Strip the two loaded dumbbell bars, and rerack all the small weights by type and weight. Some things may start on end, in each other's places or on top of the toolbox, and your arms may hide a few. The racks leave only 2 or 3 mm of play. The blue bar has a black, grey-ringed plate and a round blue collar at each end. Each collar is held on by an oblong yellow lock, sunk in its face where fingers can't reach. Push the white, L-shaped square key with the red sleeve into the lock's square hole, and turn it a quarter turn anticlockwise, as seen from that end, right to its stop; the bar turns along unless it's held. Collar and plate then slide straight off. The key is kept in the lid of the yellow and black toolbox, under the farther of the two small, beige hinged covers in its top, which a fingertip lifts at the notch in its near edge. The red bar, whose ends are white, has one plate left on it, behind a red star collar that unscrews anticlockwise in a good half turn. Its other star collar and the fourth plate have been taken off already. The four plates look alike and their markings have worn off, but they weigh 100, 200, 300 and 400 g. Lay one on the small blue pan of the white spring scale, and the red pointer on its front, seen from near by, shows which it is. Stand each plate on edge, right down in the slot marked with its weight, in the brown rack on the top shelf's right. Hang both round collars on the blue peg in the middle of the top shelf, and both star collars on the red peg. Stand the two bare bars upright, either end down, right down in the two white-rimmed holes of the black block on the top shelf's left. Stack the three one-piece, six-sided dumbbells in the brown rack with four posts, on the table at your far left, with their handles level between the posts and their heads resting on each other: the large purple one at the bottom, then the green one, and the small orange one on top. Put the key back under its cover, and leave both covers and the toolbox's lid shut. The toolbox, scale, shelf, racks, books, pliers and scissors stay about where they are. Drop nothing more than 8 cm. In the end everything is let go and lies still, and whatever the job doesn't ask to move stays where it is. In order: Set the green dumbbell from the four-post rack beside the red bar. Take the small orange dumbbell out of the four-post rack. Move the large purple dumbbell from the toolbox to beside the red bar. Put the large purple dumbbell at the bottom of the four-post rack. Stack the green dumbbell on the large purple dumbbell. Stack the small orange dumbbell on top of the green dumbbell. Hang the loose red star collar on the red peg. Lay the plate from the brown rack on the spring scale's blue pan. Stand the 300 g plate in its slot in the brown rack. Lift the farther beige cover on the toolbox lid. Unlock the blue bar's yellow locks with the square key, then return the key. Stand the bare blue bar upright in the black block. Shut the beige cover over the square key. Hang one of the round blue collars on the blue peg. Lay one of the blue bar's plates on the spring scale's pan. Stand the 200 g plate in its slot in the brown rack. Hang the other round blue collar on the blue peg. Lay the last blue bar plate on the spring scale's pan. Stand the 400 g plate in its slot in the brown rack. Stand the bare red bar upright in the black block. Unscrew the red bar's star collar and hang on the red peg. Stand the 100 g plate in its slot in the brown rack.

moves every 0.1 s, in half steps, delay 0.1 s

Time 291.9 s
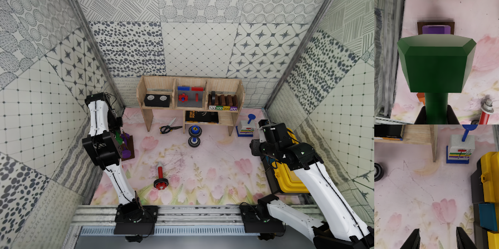C551 R586651347500579562600499501042 L407676379501600500596499529020

hold
L496500499504498501490
L492498496509496501490
L492510496508496499490
L490518501511496501490
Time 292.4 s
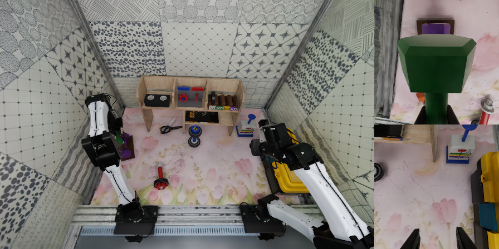C551 R586651347500579562600499501042 L408676378501600501596499529020

L487530506508496499490
L487538511504498501490
L488540514
L487542513505498503490
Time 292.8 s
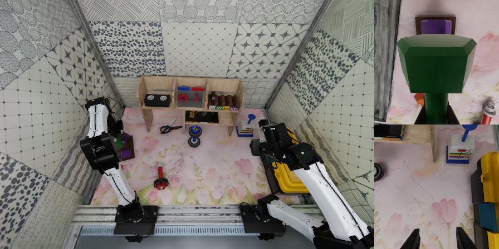C551 R586651347500579562600499501042 L408679376502600503595497530020

L488552508
L489566506
L495578504493500498490
L499590504489500497490
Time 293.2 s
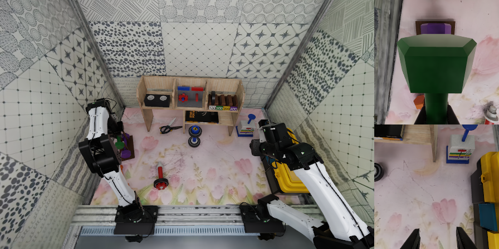C551 R586651347500579562600499501042 L408680376500600509596498529020

L501602502484500495490
L501608502481500494490
L499612503479500492490
L499612503479500492490
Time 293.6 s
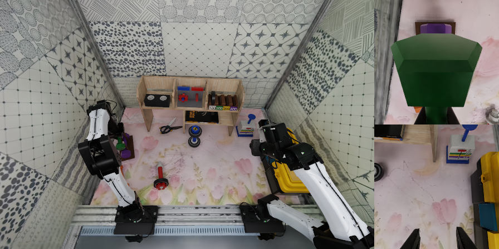C551 R586651347500579562600499501042 L408682376499600510596498530020

L499612503479500492490
L497614505479500492490
L497614509479502494490
L495616512479502494490
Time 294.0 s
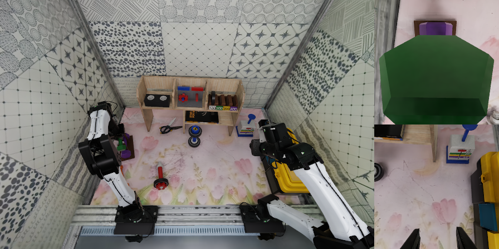C551 R586651347500579562600499501042 L408684376500600509595498530020

L494614513482502495490
L494606513484500495490
L494604513484500495490
L494604513484500497490
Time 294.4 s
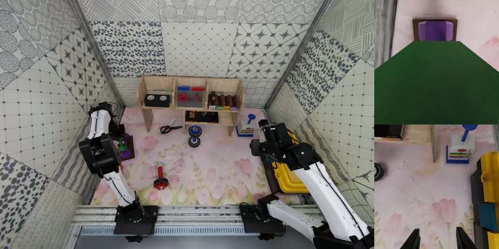C551 R586651347500579562600499501042 L408686376500600508596497530020

L494604513484500497490
L494604513484500495490
L494604513484500495490
L493604511484500497490
L494604513484500495490
L495594510484500495490
L496584506482500495490
L496568506482500495490
L496552506484500495490
L496540506484500497490
L494528506486500496490
L494518506487500498490
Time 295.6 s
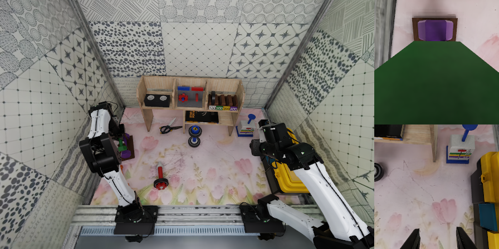C551 R586651347500579562600499501042 L408686376501600506595497530020

L492510507489500497490
L492502507489500497490
L492496507491500499490
L494490506491500499490
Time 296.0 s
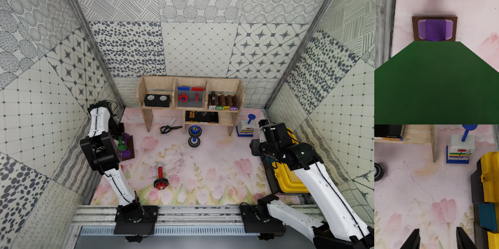C551 R586651347500579562600499501042 L408684376502600503595497530020

L494488506494500500490
L492486509
L491486511
L489486512496500501490
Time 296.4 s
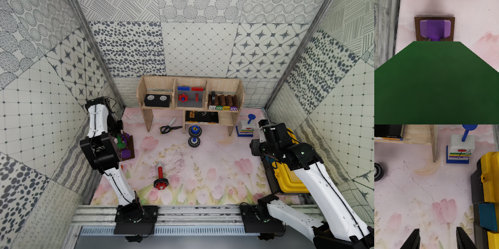C551 R586651347500579562600499501042 L408678376503600502595497530020

L489486512
L490486509
L491484511496500501490
L493494504494500500490
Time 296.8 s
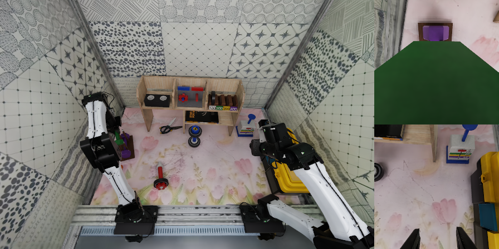C551 R586651347500579562600499501042 L407671378501600505595497530020

L496504499491500499490
L498518494491500497490
L499526492491500497490
L498534494489500497490
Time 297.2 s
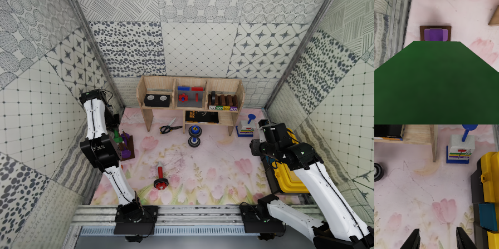C551 R586651347500579562600499501042 L407668378501600507595497530020

L497536499491500499490
L494532508
L493534511496500499490
L492528513
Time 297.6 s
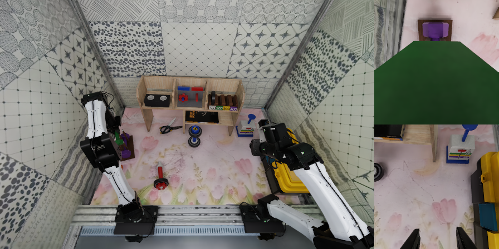C551 R586651347500579562600499501042 L408671377502600503595497530020

L491524511
L494524508
L494524508
L494524506
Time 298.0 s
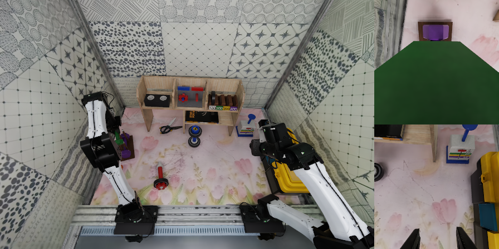C551 R586651347500579562600499501042 L407672378502600504595497530020

L494522506
L496522506
L496520506
L497514503
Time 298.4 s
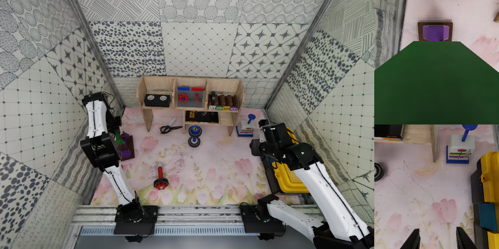C551 R586651347500579562600499501042 L407673378502600503595497530020

L496508501
L498506501
L497496499
L499486498
L517468480501502504490
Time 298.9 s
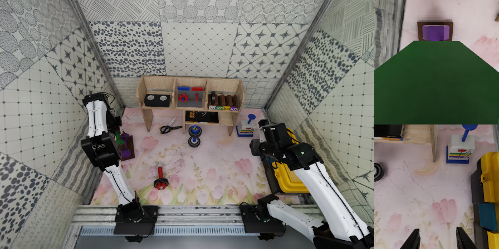C551 R586651347500579562600499501042 L407674378503600502595497530020

L532450462509504508490
L566454424502510506490
L593450398499514504490
L599478398495516504490
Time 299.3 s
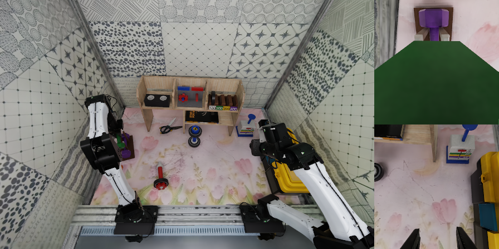C551 R586651347500579562600499501042 L414673369502600497597499526020

L590514408488516502490
L572574424473514500490
L561616436461514498490
L558628439458516499490
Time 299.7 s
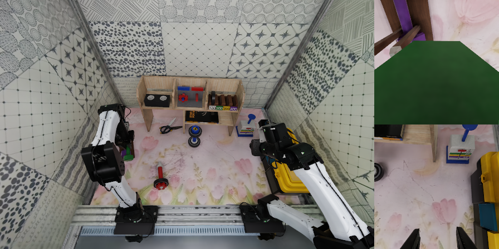C551 R586651347500579562600499501042 L428681356503599484599499517020

L556630440458518501490
L544608448467514502490
L533586453477510501490
L515556474490504501490
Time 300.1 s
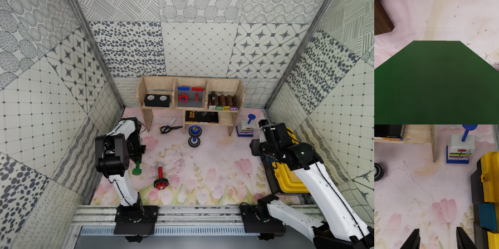C551 R586651347500579562600499501042 L438705346502592460600501506020

L505538484
L501516491
L500502487
L501492483494500502490
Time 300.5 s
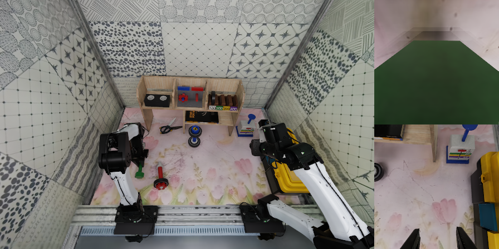C551 R586651347500579562600499501042 L438711346501592461600501505020

L501490479492500501490
L503488476490500501490
L502488474490500501490
L503488476490500501490
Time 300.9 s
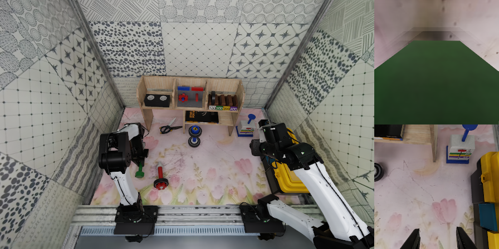C551 R586651347500579562600499501042 L438711346501592462600501505020

L501488479492500501490
L499488485494500500490
L499492492
L501494496
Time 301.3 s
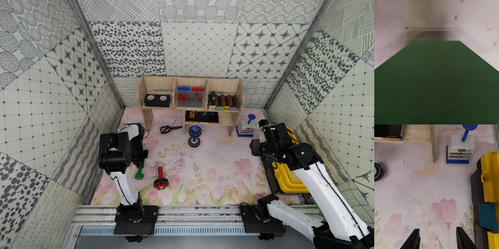C551 R586651347500579562600499501042 L438710344501591458600501506020

L501496502
L499496503
L499496503
L499498504
L501498504
L501498504
L499498504
L499498504
hold
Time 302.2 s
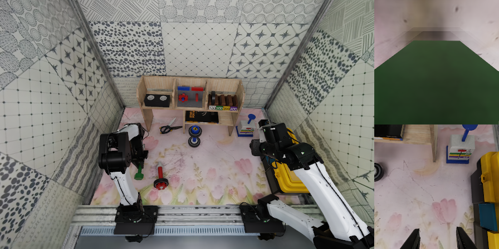C551 R586651347500579562600499501042 L438710343501590457600501506020

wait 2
L499502504
L499506504
L499512504
L499518504
L499520504
L501526502
L502530499
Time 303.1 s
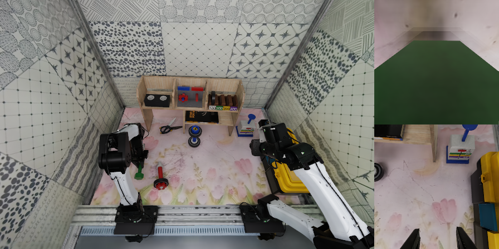C551 R586651347500579562600499501042 L438710344501591459600502506020

L501530497
L501532497
L501536496
L501536496
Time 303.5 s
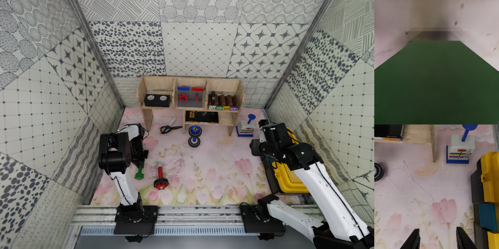C551 R586651347500579562600499501042 L438712344501592460600502506020

L500540494
L501540496
L502538493
L502536493
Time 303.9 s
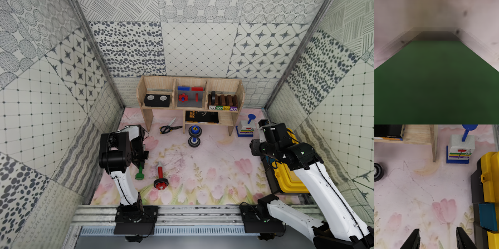C551 R586651347500579562600499501042 L438713344501592460600502506020

L500500500500500500490
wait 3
L499504504502500499540
L501506508504500501540
L499502521521500500533
L497498535538500500500
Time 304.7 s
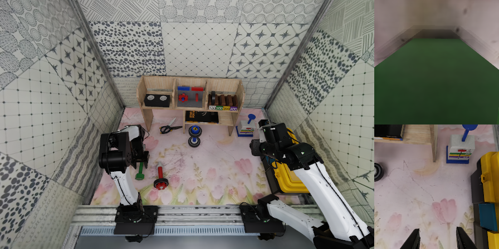C551 R586651347500579562600499501042 L438713345501592461600502506058

L496494539557500500500
L497494541570500502500
L497508530568500501500
L497518524563502500500
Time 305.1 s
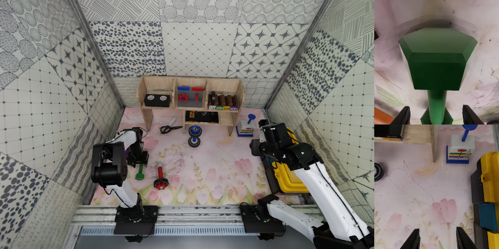C551 R586651347500579562600499501042 L438709345499599484600502506060

L496524533552502500500
L497522541546502500500
L497516549535502499500
L498512545527502500500
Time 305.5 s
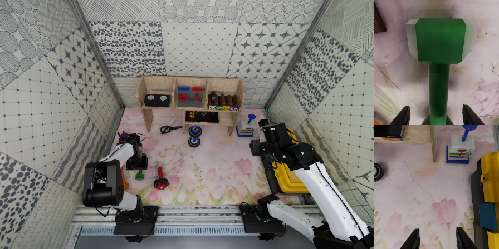C551 R586651347500579562600499501042 L438711343498600505600502506060

L498508539518502498500
L500508532514502498500
L500508527512502498500
L500508525510502499500
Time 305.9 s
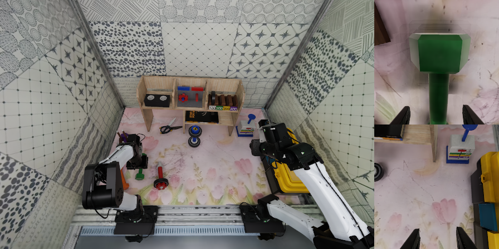C551 R586651347500579562600499501042 L438711345498600510600502506060

L499508521508500499500
L499508515506500498500
L499508509
L501506502
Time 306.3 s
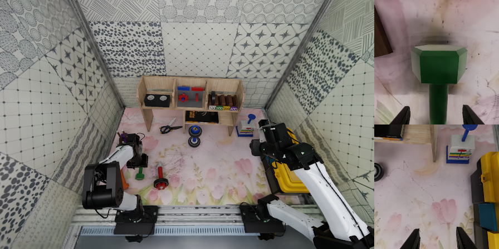C551 R586651347500579562600499501042 L438711348498599514600501506060

L502504499
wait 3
L504508501
L509514501500502500500
L507512502
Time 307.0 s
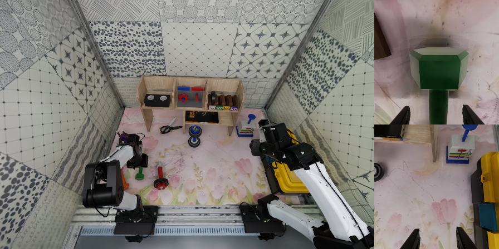C551 R586651347500579562600499501042 L438713348499599514600500506060

L508512504
L507510508
L506512506
L506508504
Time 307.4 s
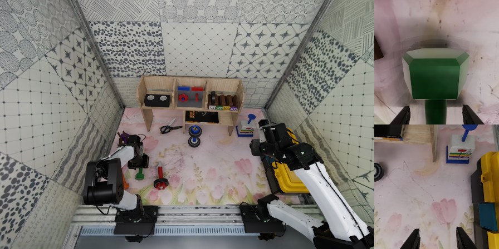C551 R586651347500579562600499501042 L438715348499599513600500505060

L504504505
L500494506507496502460
L496488508509496501460
L496488508507496502460
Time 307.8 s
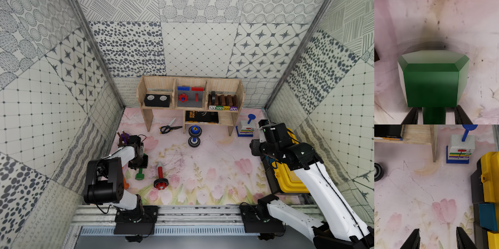C551 R586651347500579562600499501042 L438716349499599514600500505032

L497486509507496502478
L499486509507496502481
L499486509507496502481
L497486509507496502481
L497486509507496502490
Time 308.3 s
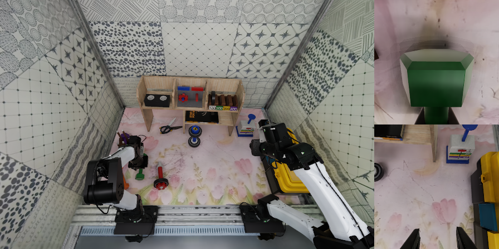C551 R586651347500579562600499501042 L438716348499599514600500505019

L497486509506498500490
L499488509
L500492506
L499496504
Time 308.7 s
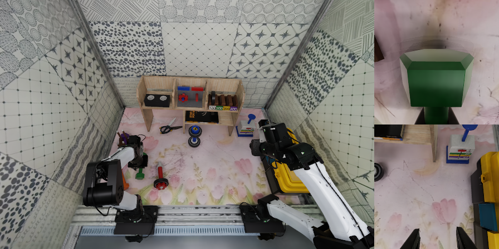C551 R586651347500579562600499501042 L438715349499599516600500506019

L499498504
L499498504
L499498504
L499498504
L499498504
L499498504
L499498504
L499498504
L499498504
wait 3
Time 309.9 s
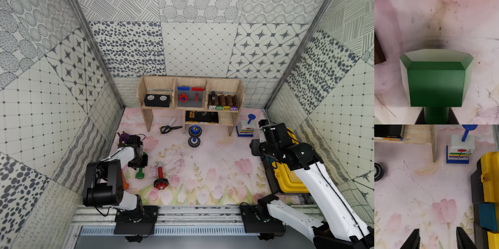C551 R586651347500579562600499501042 L438714350499599517600500506019

hold
L502484493496500501490
L502466487494500500490
L502432480491500499490
L502406474489500499490
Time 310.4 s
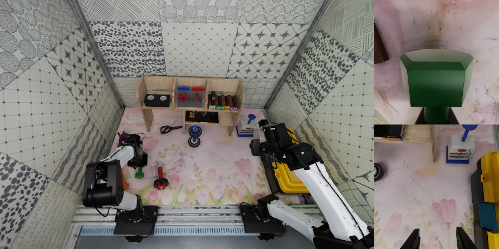C551 R586651347500579562600499501042 L438711350499599516600500506019

L494392494485498499490
L487394511480496498490
L478394530478494497490
L472398536475494495490
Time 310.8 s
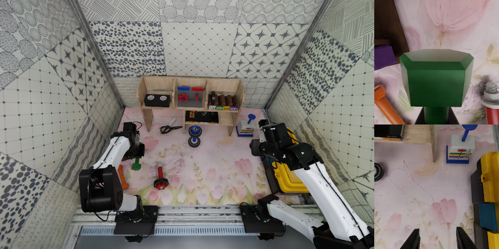C551 R586651347500579562600499501042 L436692356498598517600500508019

L469396542477494495490
L469392548482496495490
L455412550485492494490
L441432553488490495490
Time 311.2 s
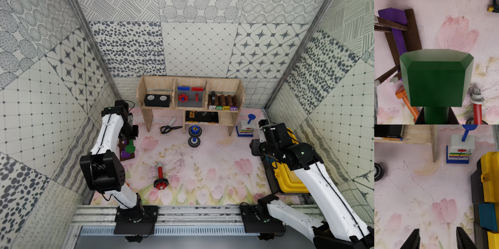C551 R586651347500579562600499501042 L430671371498599517599500512019

L405478545491480497490
L380512543495474497490
L394556516490476495490
L420584499485482494490
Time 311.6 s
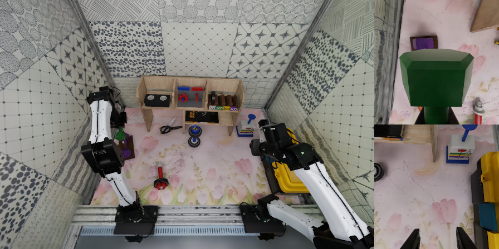C551 R586651347500579562600499501042 L413664382496598518597500525019

L471574495490494495490
L499556498497500497490
L510534505
L509514508
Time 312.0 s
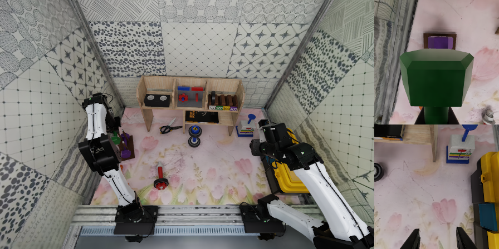C551 R586651347500579562600499501042 L405675380497599512595499532019

L507498508
L508498504
L510498499
L510498497
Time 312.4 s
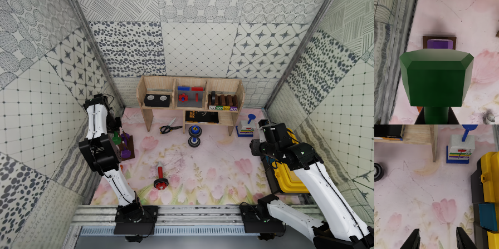C551 R586651347500579562600499501042 L405676381496599514595499532019

L507496496
L503492497
L499494498
hold
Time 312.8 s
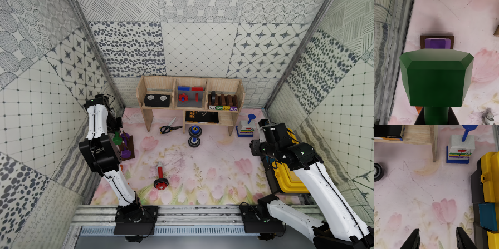C551 R586651347500579562600499501042 L406675381497599514595499531019

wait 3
L500514500496500501490
L501524502492502502490
L503534501490502501490
L501538502490502501490
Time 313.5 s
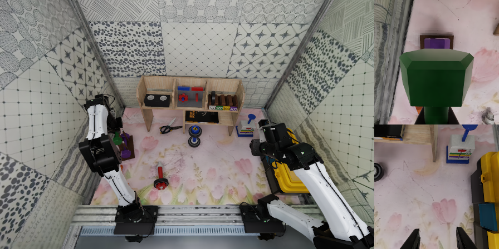C551 R586651347500579562600499501042 L407676381497599514595499530019

L498544501488502502490
L496546501488500502490
L497546503488500502490
L497534503490500503490
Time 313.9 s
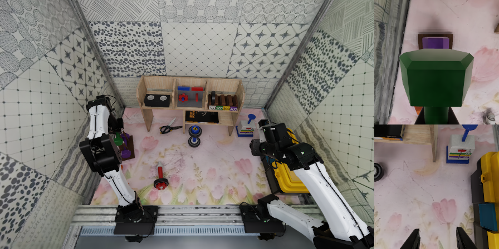C551 R586651347500579562600499501042 L407678381497599513596499529019

L496522501493500504490
L496518499495500504490
L496520499494500502490
L496518499494498502490
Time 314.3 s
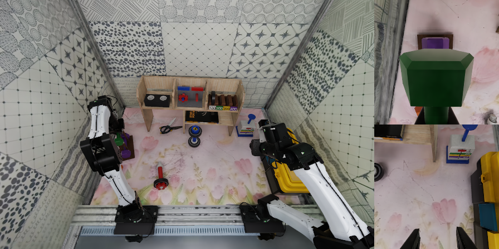C551 R586651347500579562600499501042 L407679381496599512596500529019

L494514500
L496514499
L496514499
L496514499
L498514501
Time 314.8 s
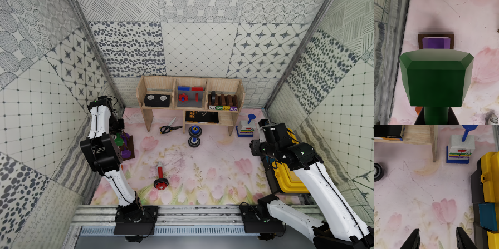C551 R586651347500579562600499501042 L407679381495599512596501529019

L498514501
L500512500
L500506500
hold
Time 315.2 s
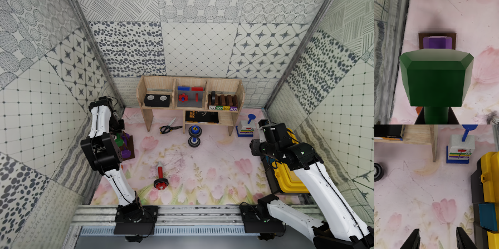C551 R586651347500579562600499501042 L407681381495599510596502529019

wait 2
L499502503
L497502505503500501490
L498508507
L497512505505500503490
L497514505
L497512503
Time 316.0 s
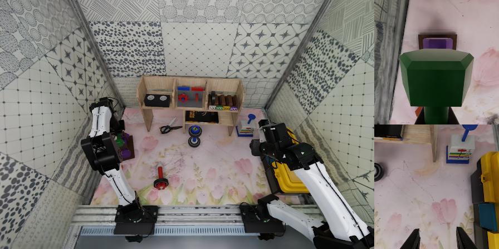C551 R586651347500579562600499501042 L407684381495599510596502529019

L496500508507500502490
L496500508507500502490
L496502506507500502490
L495504504507500502490
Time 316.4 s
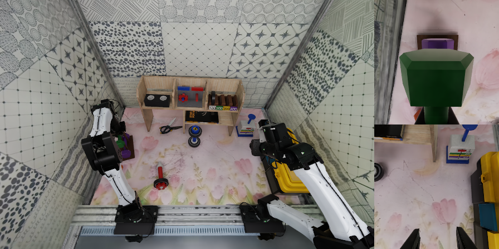C551 R586651347500579562600499501042 L407686382495599510596502529019

L495500504507500502490
L495498504507500502490
L497496505507500502490
L497500505506500500490
